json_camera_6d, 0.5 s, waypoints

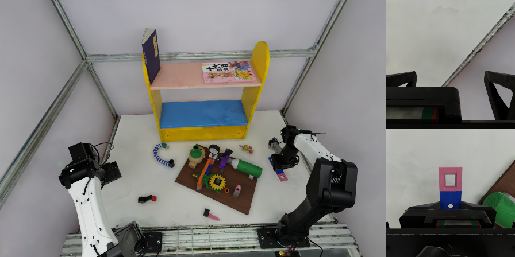R 420 195 868, 2 67 74, -99 14 -10, 34. L -351 198 702, -21 32 92, -87 38 -33, 87. Camera 877, -2 -65 -76
{"right": {"position": [0.420, 0.195, 0.868], "rotation": [0.170, 0.726, -0.666, -0.985, 0.138, -0.102], "gripper": 0.034}, "left": {"position": [-0.351, 0.198, 0.702], "rotation": [0.455, 0.868, -0.200, -0.866, 0.378, -0.328], "gripper": 0.087}}

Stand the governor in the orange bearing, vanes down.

{"right": {"position": [0.431, 0.215, 0.917], "rotation": [0.287, 0.706, -0.647, -0.958, 0.231, -0.173], "gripper": 0.022}, "left": {"position": [-0.351, 0.198, 0.702], "rotation": [0.455, 0.867, -0.201, -0.864, 0.376, -0.335], "gripper": 0.086}}
